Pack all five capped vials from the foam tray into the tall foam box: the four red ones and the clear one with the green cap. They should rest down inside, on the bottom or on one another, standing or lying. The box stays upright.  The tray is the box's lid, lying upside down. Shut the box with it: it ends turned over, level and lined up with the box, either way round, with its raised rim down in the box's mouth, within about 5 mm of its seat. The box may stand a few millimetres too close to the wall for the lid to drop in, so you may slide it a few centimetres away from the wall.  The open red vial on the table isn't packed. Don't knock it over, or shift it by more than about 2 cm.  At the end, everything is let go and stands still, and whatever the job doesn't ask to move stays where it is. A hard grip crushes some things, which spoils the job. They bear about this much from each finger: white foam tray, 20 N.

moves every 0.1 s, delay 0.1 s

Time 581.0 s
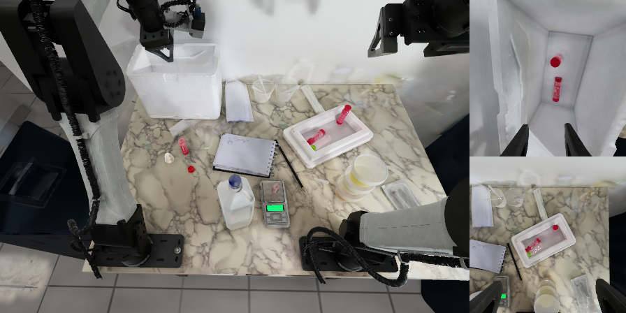C559 R572562341498587549600502501094 L459593384510597523509522403037

L553460493508490486500
L539464495507491488500
L541465494507492488500
L544467494508491487500
L551471493507491486500
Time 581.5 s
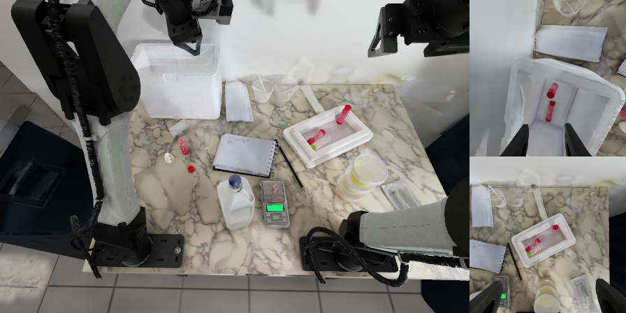C559 R572562341498587549600502501094 L475589382515595526522522405037

L543472494507493488500
L542475493506493488500
L542478492505492488500
L548481490505491487500
L540479491505493489500
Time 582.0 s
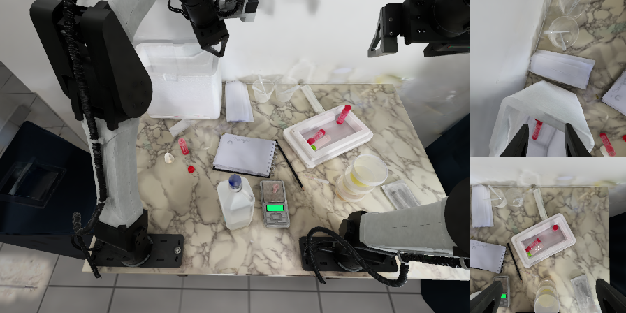C559 R572562341498587549600502501094 L493590379521594526533519408037

L539478492506492489500
L539477493507491488500
L545481491507490488500
L535478493508493490500
L535476493508492489500
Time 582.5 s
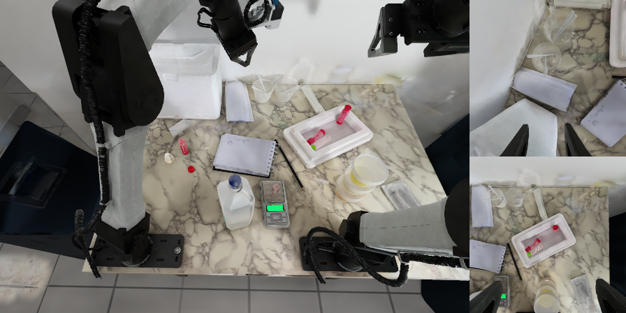C559 R572562341498587549600502501094 L506594375524594526541514410037

L535476493508491489500
L541479491507490488500
L536477492508493489500
L536481491507493489500
L534484491506493489500
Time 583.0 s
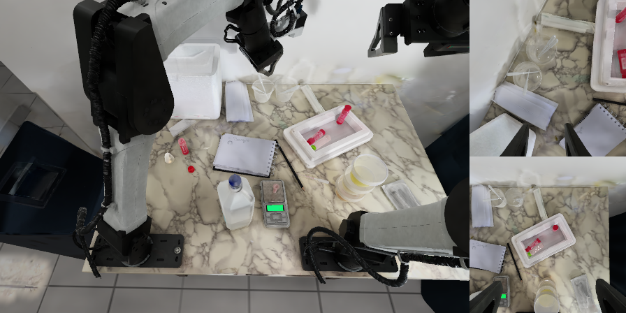C559 R572562341498587549600502501094 L519597370528592527549511414037

L539486488506492489500
L535483490506494489500
L534487490506495490500
L532493492505494490500
L534499489504494491500
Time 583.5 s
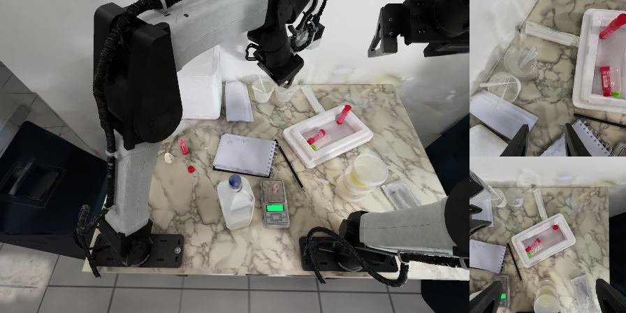C559 R572562341498587549600502501094 L531603364530591527556506417037

L531495491504496492500
L533498490504496492500
L533504490503496493500
L536514487502495494500
L531512490502496494500
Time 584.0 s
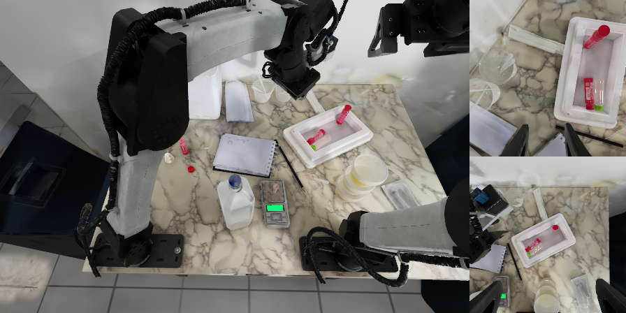C559 R572562341498587549600502501094 L540607358533590527559503419037

L531516489501496495500
L531517489502496495500
L533517489502496495500
L530516488502497495500
L526513492503498495500
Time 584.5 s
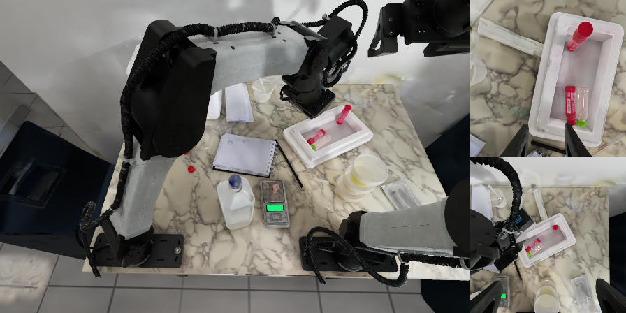C559 R572562341498587549600502501094 L550616351533591526562500421037

L521510497503498496500
L519508500504498496500
L518507500503498497500
L517504499503499496500
L516502499503500497500
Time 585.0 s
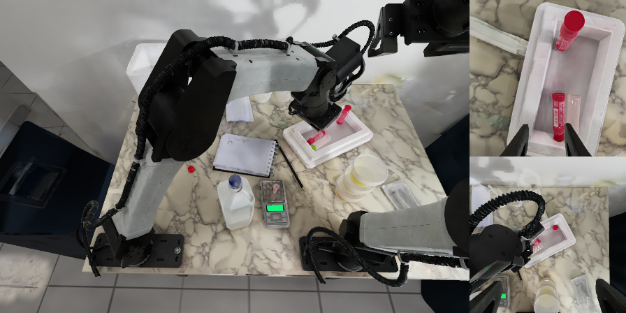C559 R572562341498587549600502501094 L554623348532591525563499423037

L515500500504500496500
L515501499504500497500
L514500500504500496500
L512501500503500497500
L510501501503500498500
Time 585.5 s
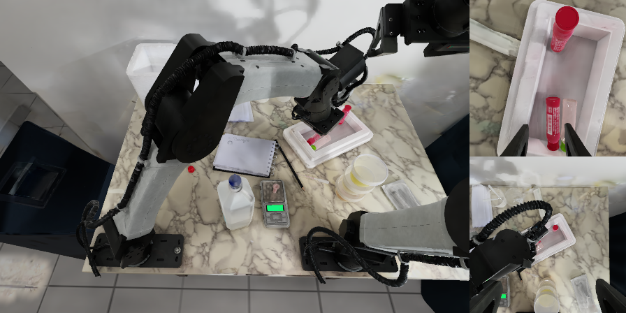C559 R572562341498587549600502501094 L556626347533591526563499423037

L509500501503500498500
L510498501503500498500
L510495501503500497500
L510494501503500497500
L510494501503501497500
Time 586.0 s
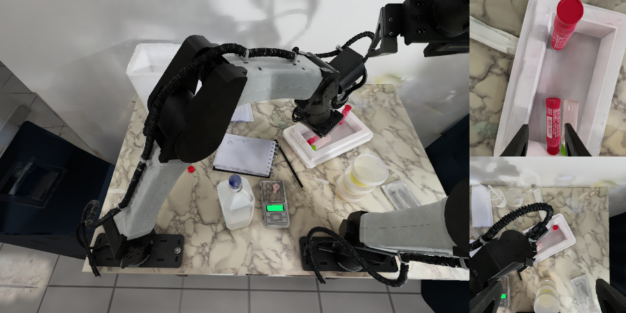C559 R572562341498587549600502501094 L556627347532591525564499423037

L510494502503501497500
L509494502503501497500
L507494502503500497500
L505495503502500498500
L503496502
L501497501
